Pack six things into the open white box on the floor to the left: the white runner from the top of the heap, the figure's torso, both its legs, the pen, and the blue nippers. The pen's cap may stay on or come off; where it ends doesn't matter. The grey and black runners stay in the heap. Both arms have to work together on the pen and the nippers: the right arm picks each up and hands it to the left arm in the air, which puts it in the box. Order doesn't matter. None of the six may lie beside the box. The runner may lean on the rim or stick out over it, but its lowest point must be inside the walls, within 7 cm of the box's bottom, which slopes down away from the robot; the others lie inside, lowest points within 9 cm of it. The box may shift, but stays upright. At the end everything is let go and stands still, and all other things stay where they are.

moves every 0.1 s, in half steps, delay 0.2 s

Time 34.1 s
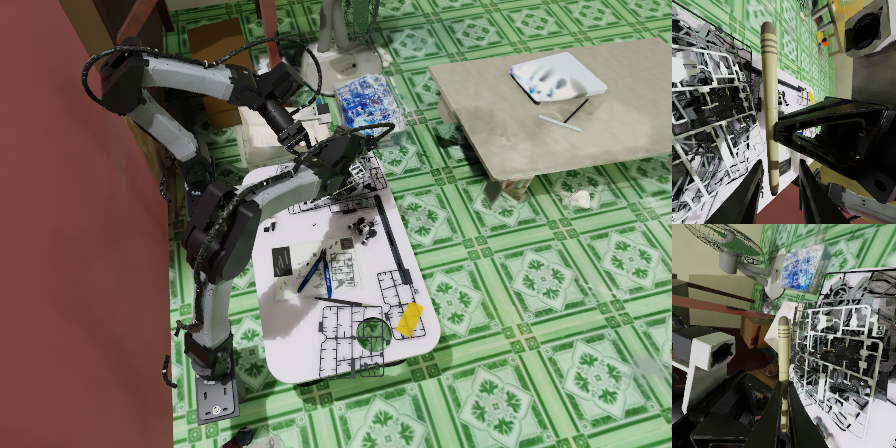C558 R493702429491555583542578453008 L485705424562556444514423438036

L502506506503496501492
L502502504502498499492
L501500502500498500492
L500500500500500500492
L499500498500500500492
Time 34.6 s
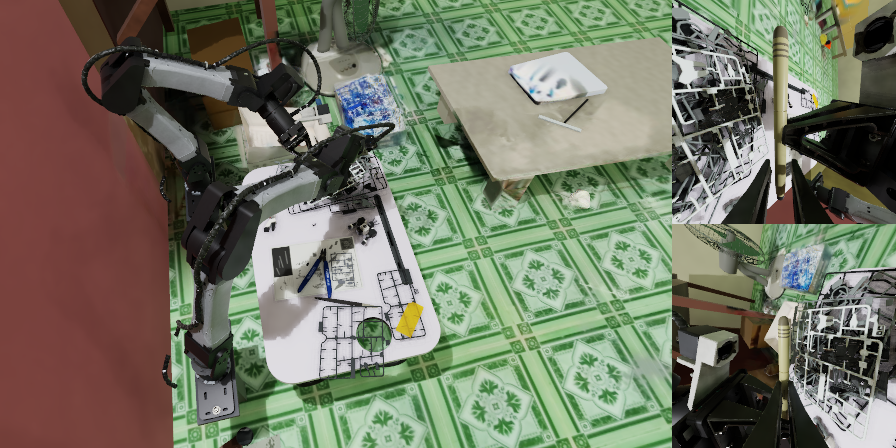C558 R493702429491555583542578453008 L486706425562557447516424437019

L499500498500500500493
L499500498500500500494
L497498499500502500495
L500498500500502500495
L500498500500502500495
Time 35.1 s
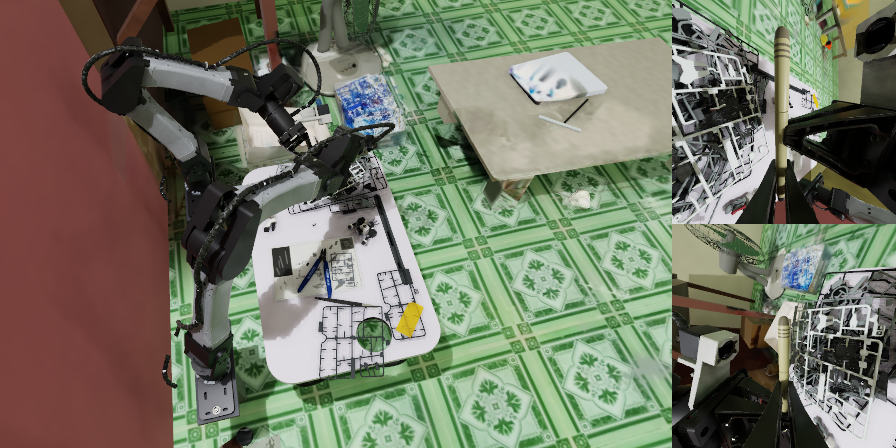C558 R493702429491555583542578453008 L486707425562557447516424437009

L500498500500500500495
L500498500498500501506
hold
hold
hold
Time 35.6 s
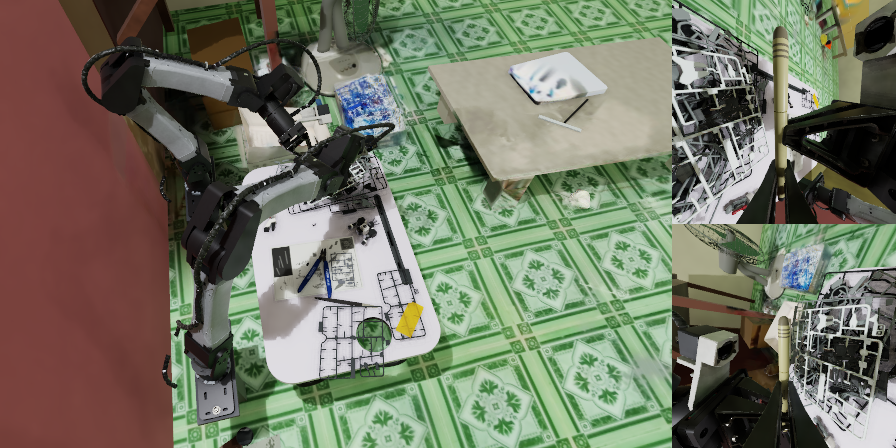C558 R493702429491555583542578453008 L486707425562557447516424437009

R500498500500500500520
R500498500500500500520
R500498500500500500512
L502496499
L502494499
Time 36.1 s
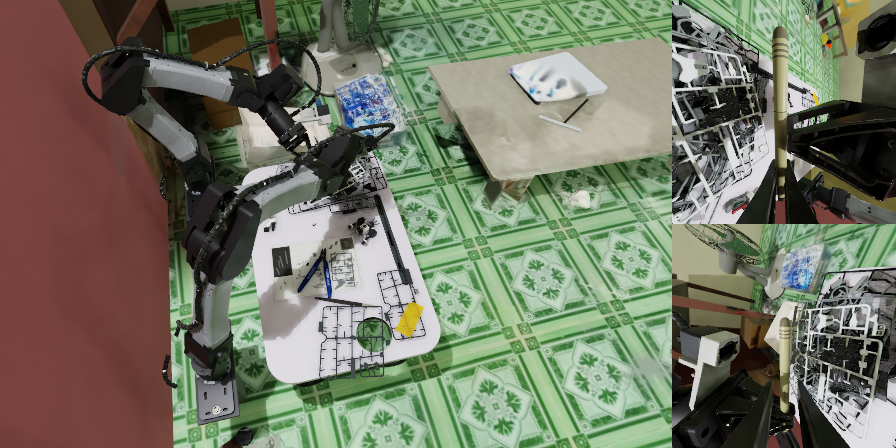C558 R493702429491555583542578453027 L485707424562558447517424437009

L502494499
R504488483 L502494499
R505478465 L502496499
R505470456 L488490518
R504466455 L475484537
R508472453 L468488562508502503500
R507484449 L465498570514506507500
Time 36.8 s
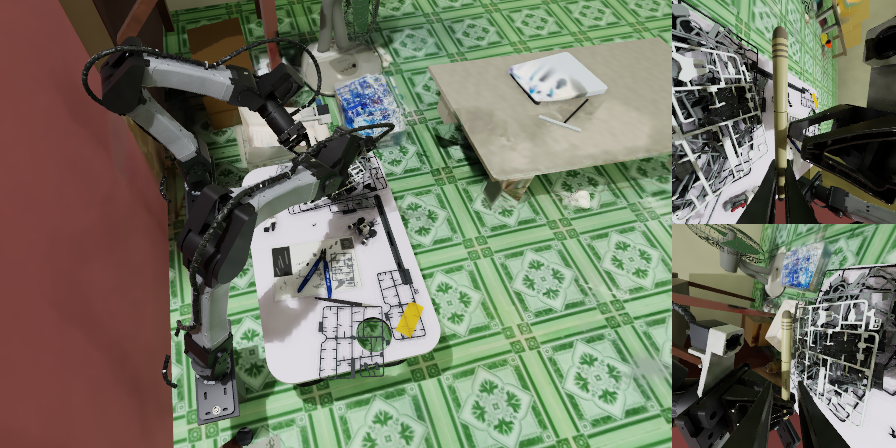C558 R493699427491555583542578453027 L485706426562557446517423438009

R502494445492492497500 L465512571519512514500
R502498445490486491500 L461526571519514520500
R501502445488480488500 L457530568521514524500
R499500448488476483500 L456530571524514525500
R498498451488474481500 L455534572526514526500
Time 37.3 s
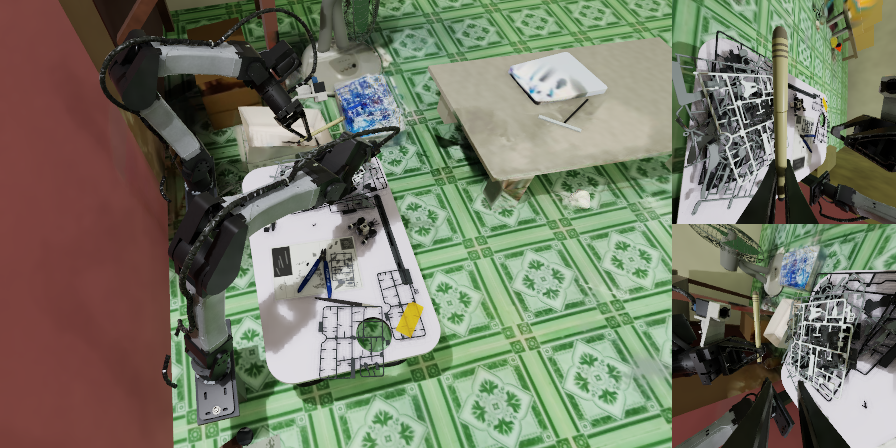C558 R494697417489558581545575452027 L482704444559565452522430432009

R499498452489474481500 L456538575526512526500
R497504453489474481500 L454544574527512528500
R497508451488474481500 L454544574525512528500
R497510451488474481500 L454546576526512530500
R499508452488474481500 L454548576526512530500
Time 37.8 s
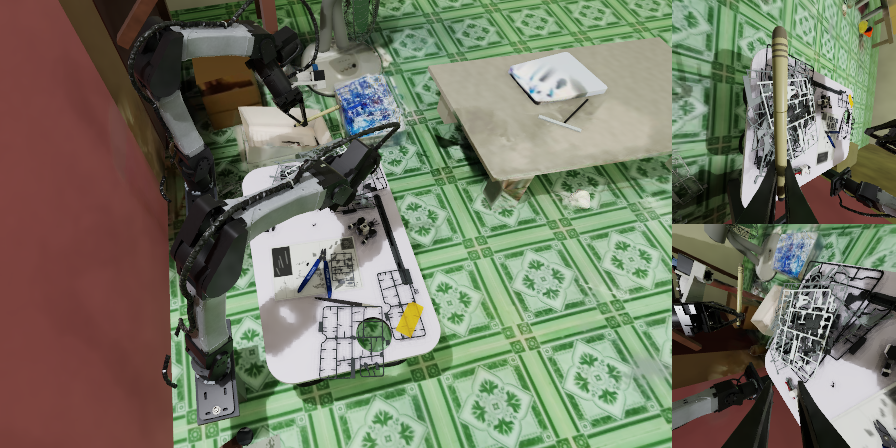C558 R493700409484566574559566454027 L478708460550577461526443422009

R501512452488476481500 L454552576526510530500
R503514451487476480500 L454554574526510530500
R504518448485476480500 L454556574526510530500
R506518447485476480500 L454556576525510528500
R506518447484478478500 L457558577525510528500
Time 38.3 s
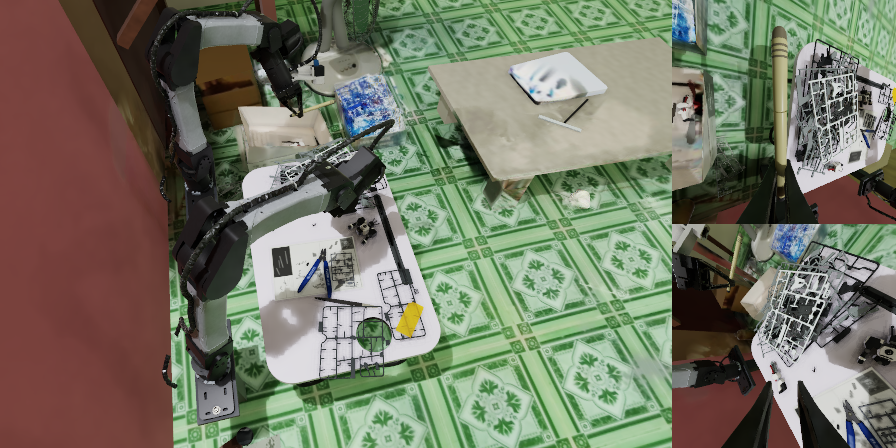C558 R492702402480571567571558460027 L475715475539587470530458414009

R506518447482478479500 L458560579527508528500
R503518446482476479500 L460560580527508528500
R502518445483476481500 L462560579528508529500
R504518444483476481500 L463560581528508529500
R502518443483478481500 L461562582528508529500
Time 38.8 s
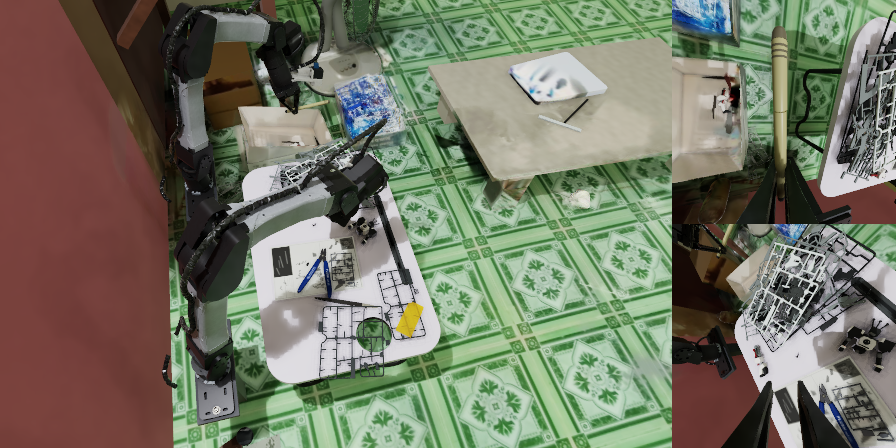C558 R493706394480579558583545467027 L469726490525595483532475408009

R501518441481478482500 L459562583527508528500
R498520440481478482500 L460560585529508527500
R496524439480476485500 L460560585529506527500
R495528437478476485500 L462558584530506529500
R495528437478478485500 L460558585528506529500
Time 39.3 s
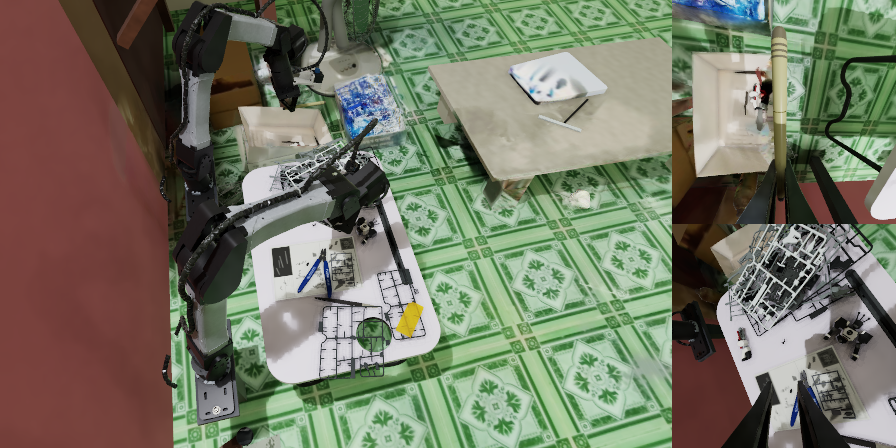C558 R494708388483585550591533476027 L466736503513599495531491405009

R494526435478478485500 L460558585528506529500
R494526435480478485500 L458558585528506529500
R495524437480478485500 L457558584528506529500
R496526439480476485500 L459558581528506529500
R498526440480476485500 L458560579528506529500
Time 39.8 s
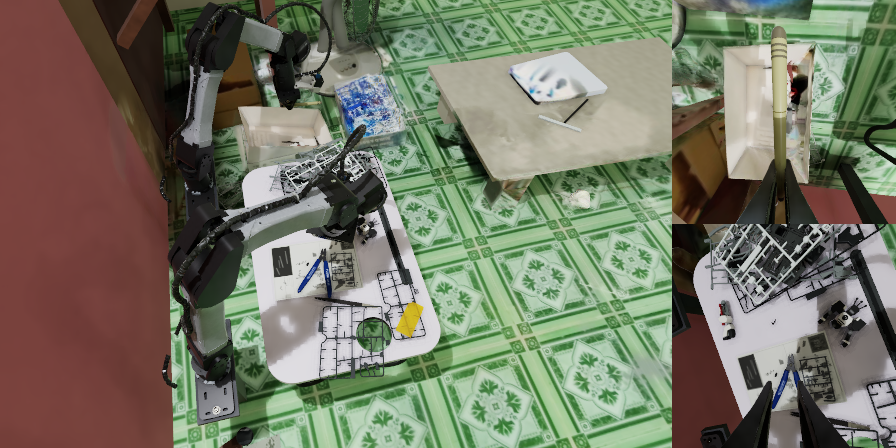C558 R493713379487591540597519488027 L462748518500599511528510404009

R498528440480478485500 L459564576528506529500
R498530440478478485500 L460568574528504529500
R498530444480478485500 L461572567521504524500
R501532447480478485500 L461574560514502518500
R501532452482478484500 L463572551510500513500
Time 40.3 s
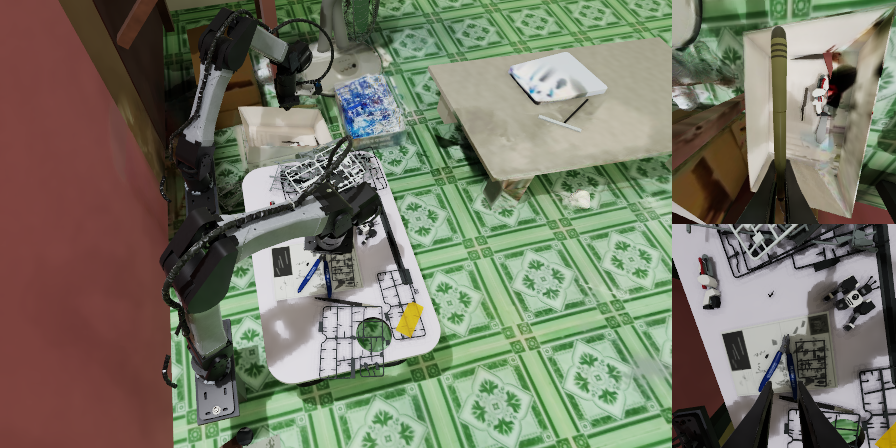C558 R492718371491595529600509500027 L458761530489596524522526406009

R503530457483482486500 L466566538507500510500
R504526463486484488500 L472558525507500510500
R503518472490490491500 L478538514504502509500
R501516478491492495500 L478534509504500509500
R500516480492496497500 L477532508504500509500
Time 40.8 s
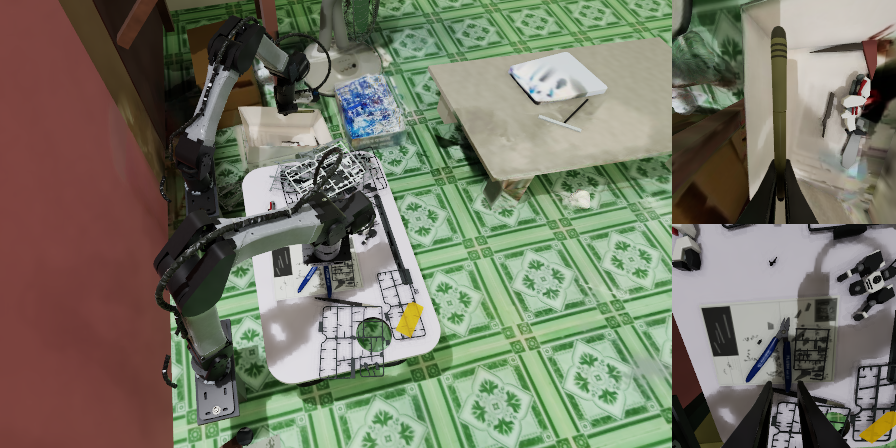C558 R493723366496597522599501511027 L455773536487596526522529407009

R498516481493496499500 L475534507502500510500
R497518482491498499500 L473536503500500511500
R497516482491498499500 L474532500500498511500
R497516482492498501500 L475530502502498510500
R494518481492498501500 L474528500502498510500
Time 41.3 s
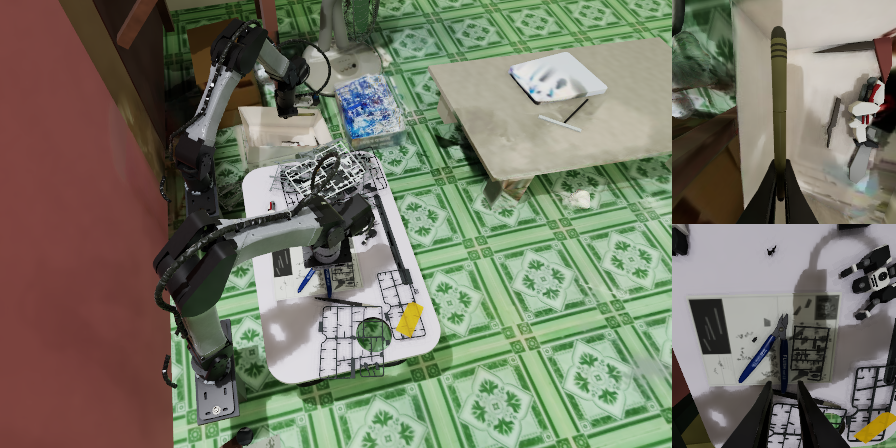C558 R493725365499598521599498514027 L455777537488595527521529407009

R494518481492498501500 L474530500502498510500
R492516482493498503500 L473524498500498511500
R495512483493500503500 L472520497500498511500
R495510483493500503500 L472516497500498511500
R493510483493500503500 L473512498500498511500
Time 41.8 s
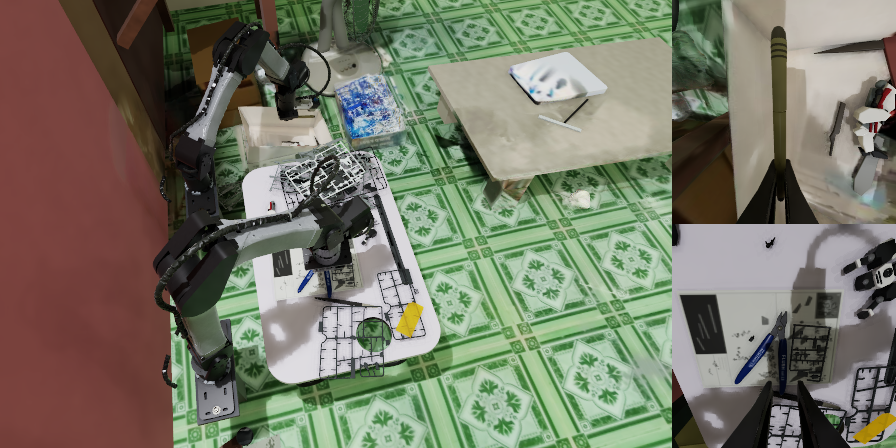C558 R494726365500598520599497515027 L455780538488595528521530407009

R493510483493500505500 L472514497498498512500
R493508483493500505500 L474514496498500512500
R493506490495500504500 L476512495498500510500
R492506492 L482508494499500507500
R493506494 L491504495
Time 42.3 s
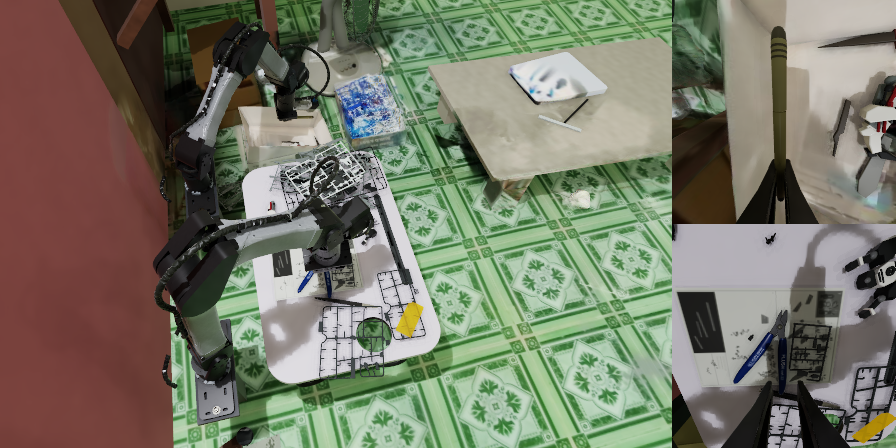C558 R494726364500598519599497516027 L454781538486595528521531407009

R496506495 L495502493
R497504497 L497504493
R499504498 L499504492
L499504492
L499502494
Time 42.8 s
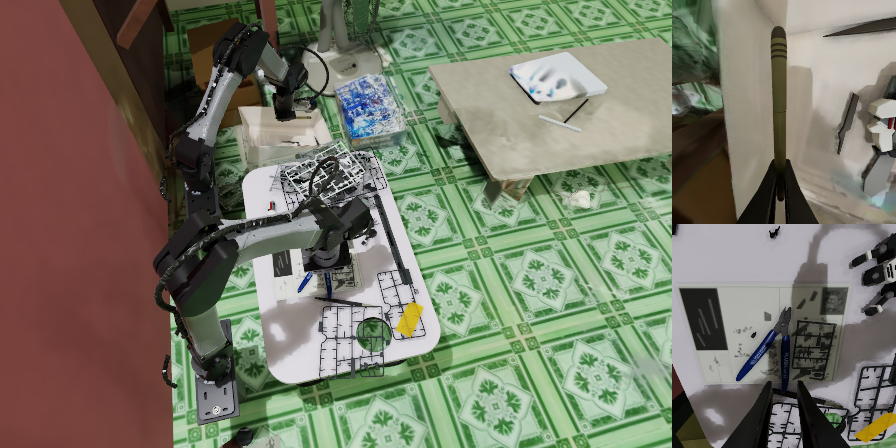C558 R493727363499598518599498516027 L452781538484594529520532407009

hold
hold
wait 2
R489502500500516500500 L503510501
R479502502502530499500 L504520500
R471502504502544499500 L504530498
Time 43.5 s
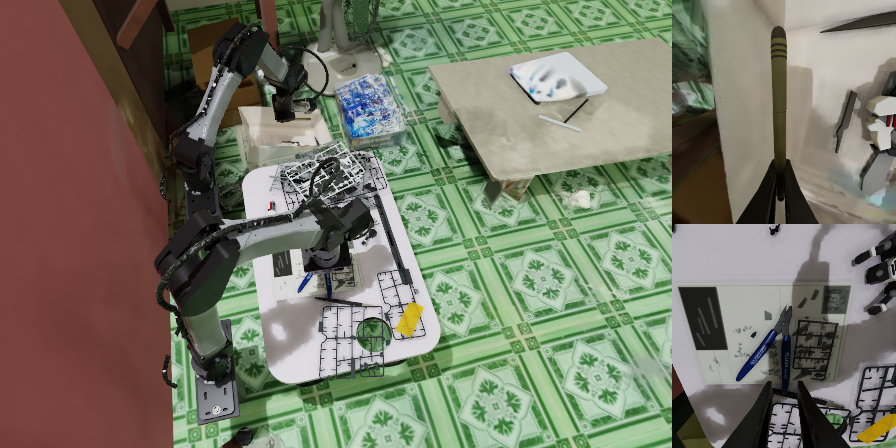C558 R493727363498598517599499515027 L452782538483595528520531407009

R476490510504550494500 L504534500
R481482517507554491500 L507528506
R483484516509556490500 L511524511
R484492513507558491500 L512518512
R485498515508560492500 L513516516505500496500
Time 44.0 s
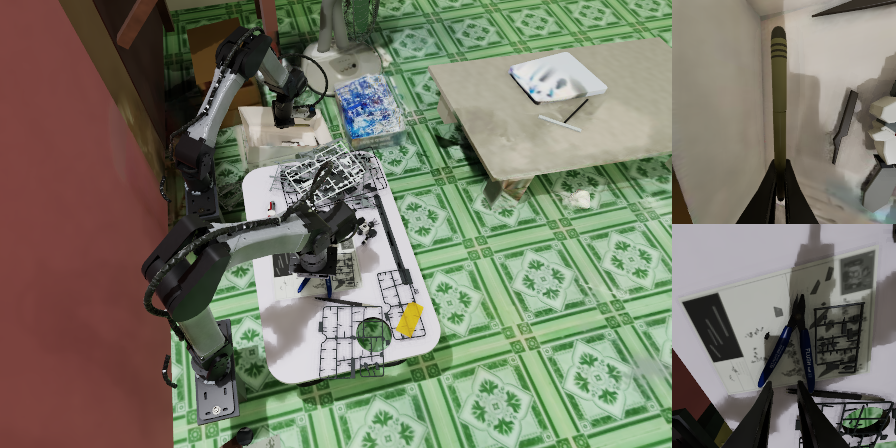C558 R485730361500599515599502488027 L450788535482595526520529406009

R496504517508560492500 L513512516505500496500
R504510515509558490500 L514512518505500496500
R512512517509544490500 L513508516505500496500
R514510518509528490500 L513506514
R518506521511516489500 L513502514
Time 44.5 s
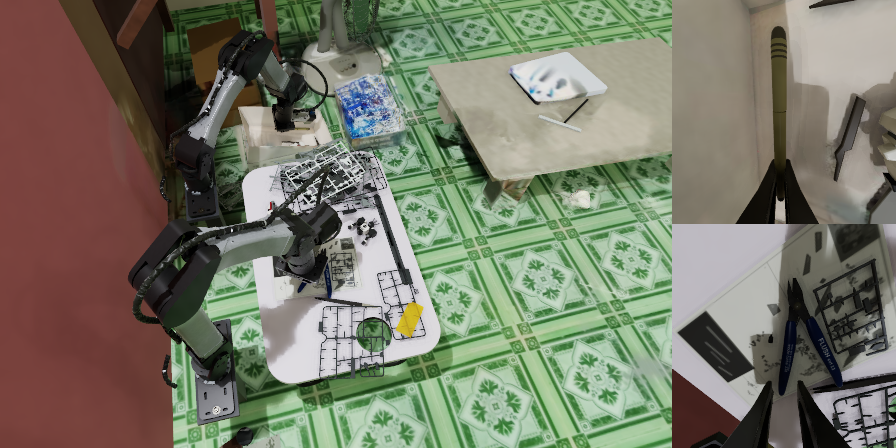C558 R481734360504599512590501457027 L450792535482595526520529406009

R517508519509508490500 L513500514505500496500
R512508517507504491500 L513500514
R512510517506502493500 L513500514
R511510515506502493500 L512502512
R509512516506502493500 L512502512
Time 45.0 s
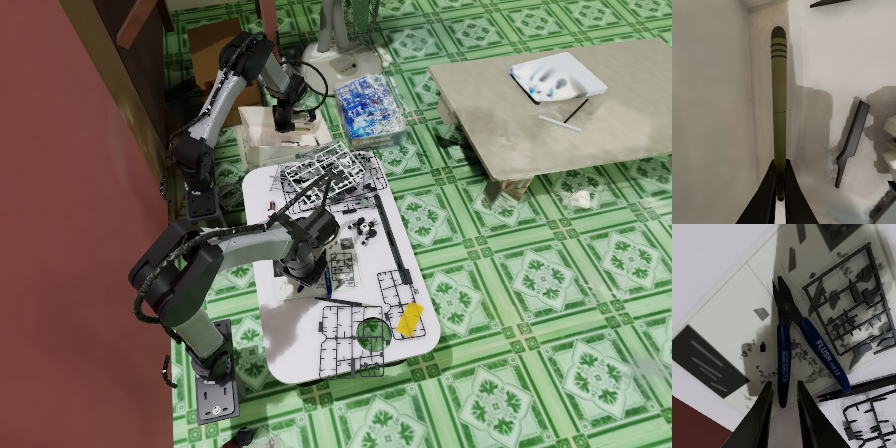C558 R482737361507599514588500452027 L451793536482595526520529406009

R508508514506502493500 L509502511
R509502516506502493500 L508500509
R511500515506502493500 L508500508
R511500515506502493500 L508498508
R509500516504502494500 L508498508
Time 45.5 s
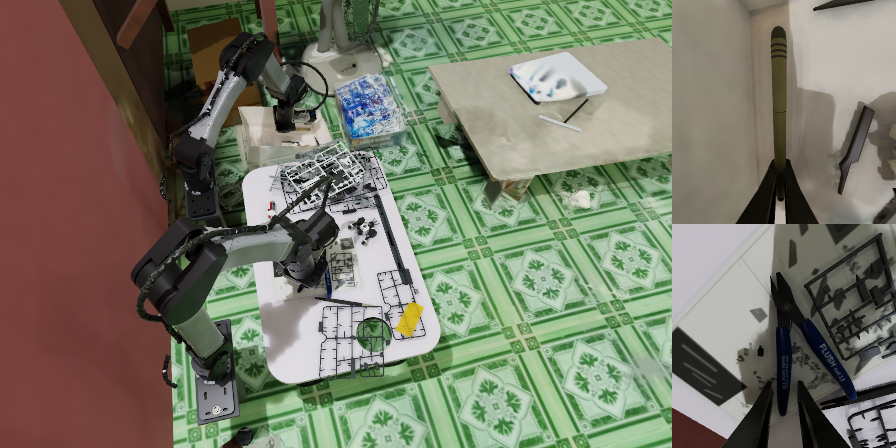C558 R482739361507599514588500452027 L451793536483595527520530407009

R509500516506502493500 L507498506
R509500516506502493500 L506500504
R511500515507500495500 L504500500
R511498515507500495500
R509498516507500495500
R509498516507500495500
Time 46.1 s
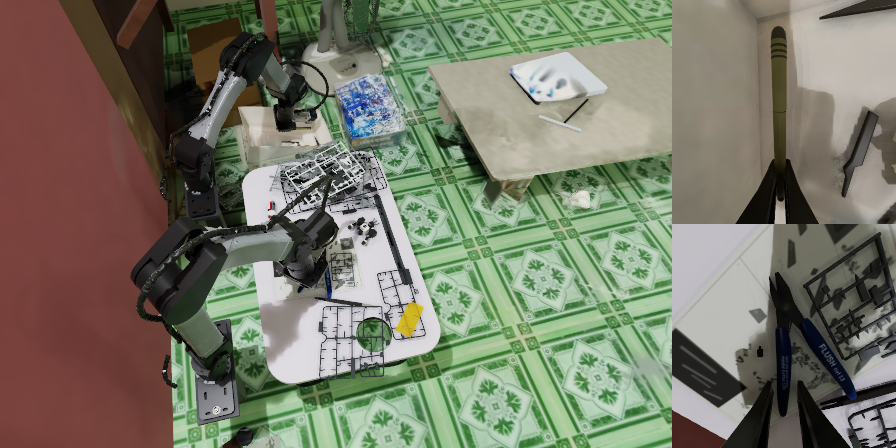C558 R482739361508599513587500451027 L452793537483595528520531407009

R511498515507500495500
R511498515507500495500
R509498516507500495500
R509498516507500495500
R512498517507500495500
R512496519507500495500
R512496519507500495500
R512496519507500495500
R512496519507500495500
R512496519507500495500
R512496519507500495500
R512496519507500495500
R512496519507500495500
R512496519507500495500
R512496519507500495500
R512496519507500495500
R512496519507500495500
R512496519507500495500
R512496519507500495500
R512496519507500495495 L500500500500500500514
R512496519507500495495 L500500500500500500513
R512496519505498496491 L500500500500500500509
R513498516505500496491
R513498516505500496491
R512498512505500496493
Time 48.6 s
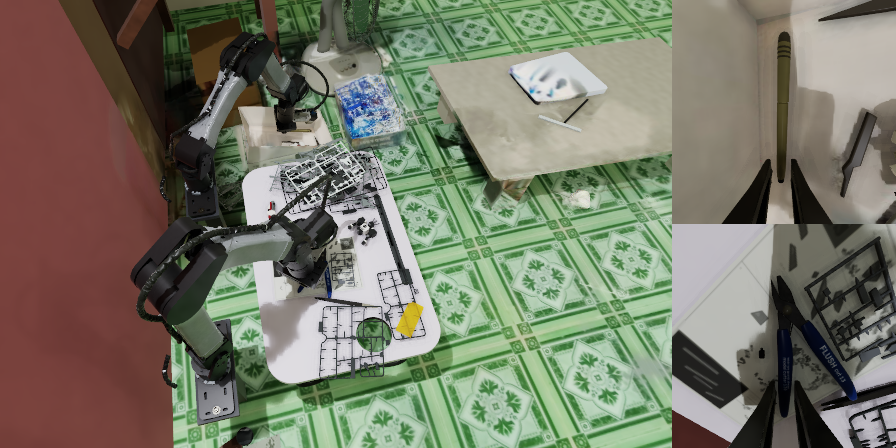C558 R482739362508599514587500451017 L452793537483595528520531407021

R509498511503500497494
R508498509503500497495
R508498508501500497495
R508498508501500497495
R508484508501500497506 L503476492
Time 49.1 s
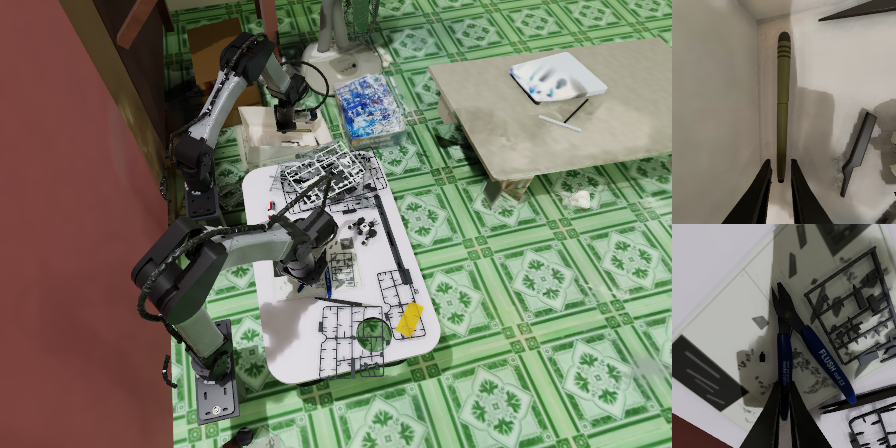C558 R482739362509599515587500451010 L452793537483595528520531407021

R508472509 L506452484
R507448510504500498500 L511412469
R505426507506502499500 L520372465
R500404504511508506500 L528346464502500495500
R494388502517512510500 L528344460501498493500
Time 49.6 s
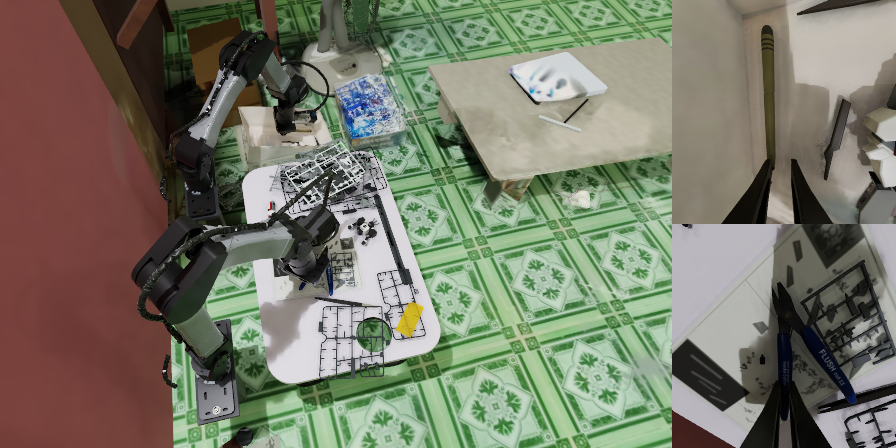C558 R483737364509598516587499451010 L452789532482595526519529406021

R488382514523516514500 L520362441488496488500
R484384518526518519500 L513380425476494484500
R478398529525518522500 L512394412470494480500
R476406536525518522500 L514402407467494479500
R477422538521516519500 L515412402467496479500
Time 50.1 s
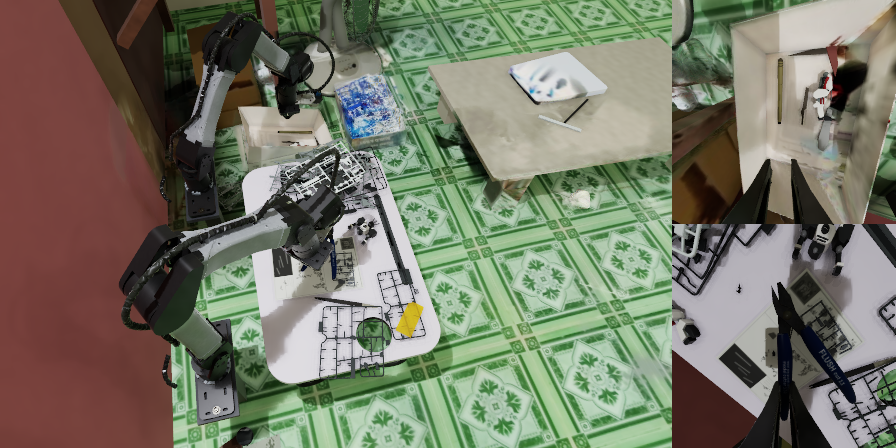C558 R485718369508596527582509444011 L459761524490597523523524406021

R478434540519514518500 L516418406469496478500
R480452528515510515500 L510440426476498484500
R479460533513508516500 L510440428476498484500
R481464537514508513500 L513438425476498484500
R484464533514506512500 L509446435479498487500
